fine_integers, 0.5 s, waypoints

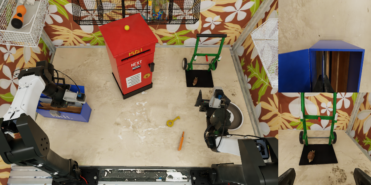R 360 -315 123, 98 -15 -15, -14 -99 8, 92. L 313 335 122, 2 -26 -96, -99 13 -6, 3. Camera -5 10 855, 45 2 -89, 1 -100 -2
35975,-31460,12334,22759,-841,19390,9240,31270,33489,12162,19468,-22411,3208,302

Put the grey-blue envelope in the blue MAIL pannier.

35981,-31456,12337,22762,-848,19392,9240,31350,33208,11230,19296,-22146,3261,0
